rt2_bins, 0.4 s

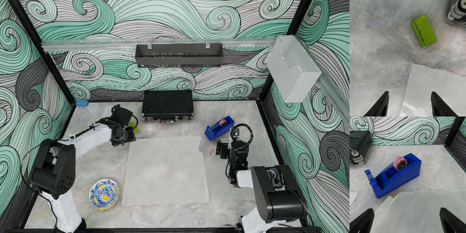R 386 -311 93, 91 -10 -41, -9 -100 4, 93. L 421 186 84, 44 5 -90, 27 -96 8, 59. Camera -131 -61 896, 65 1 -76, 0 -100 -1

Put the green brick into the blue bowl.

0 128 128 128 128 128 128 0 161 113 123 138 119 158 92
